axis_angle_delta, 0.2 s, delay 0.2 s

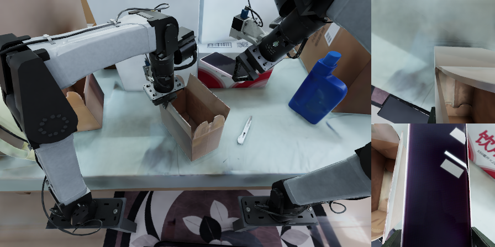R 303 -183 272, 35 31 -88, 65 -76 0, 75. L 283 50 162, 7 7 -100, 54 -84 -2, 2. Camera -87 -17 557, 60 0 -80, -1 -100 -1

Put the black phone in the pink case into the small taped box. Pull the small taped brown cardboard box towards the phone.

right position: 0.1 0.0 -0.2; rotation: -0.16 0.99 0.00 0.4; gripper: 3.5
left position: -0.7 0.7 -1.2; rotation: 0.16 -0.21 0.97 9.3; gripper: 0.0
